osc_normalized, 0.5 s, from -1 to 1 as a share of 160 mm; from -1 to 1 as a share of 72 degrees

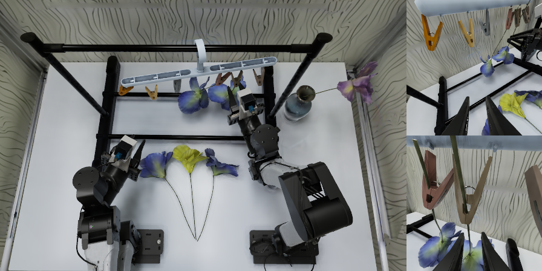R 411 -80 218, 93 35 12, 34 -94 7, 30. L 252 186 218, 90 -37 -23, -42 -88 -21, 29. Camera 1 -5 974, 33 2 -94, 1 -100 -2

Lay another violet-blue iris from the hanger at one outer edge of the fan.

[0.002, -0.003, -0.006, 0.000, 0.000, 0.000, 0.35, 0.001, -0.002, -0.005, 0.002, 0.002, -0.001, 0.36]
